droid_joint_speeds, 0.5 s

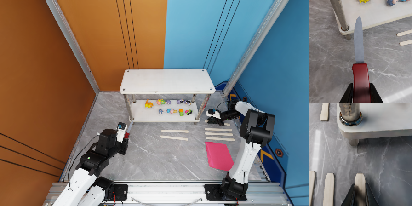R joints -19 132 99 -65 -42 -108, 417 -331 27, 11 66 -74, 99 -11 6, 16. L joints -18 42 34 -38 0 1, 230 227 141, 67 -23 -71, -33 -94 0, 26. Camera -53 58 797, 64 0 -77, 0 -100 -1

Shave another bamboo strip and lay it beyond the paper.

[0.00, 0.01, 0.01, 0.00, 0.01, -0.01, 0.73, 0.00, 0.00, 0.00, 0.00, 0.00, 0.00, 1.00]
